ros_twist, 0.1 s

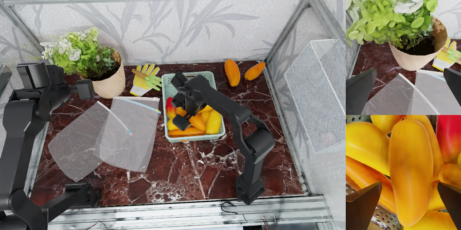R 310 -116 81, 2 -5 -100, 73 -68 5, 73. L 353 312 285, 76 2 -65, 3 -100 1, 86. Camera -40 -22 834, 43 -1 -90, -4 -100 0

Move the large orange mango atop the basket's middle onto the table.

right_twist: {linear: {x: 0.002, y: -0.001, z: -0.044}, angular: {x: 0.00, y: 0.00, z: 0.00}}
right_gripper: {position: 0.072}
left_twist: {linear: {x: 0.000, y: 0.000, z: 0.000}, angular: {x: 0.00, y: 0.00, z: 0.00}}
left_gripper: {position: 0.086}
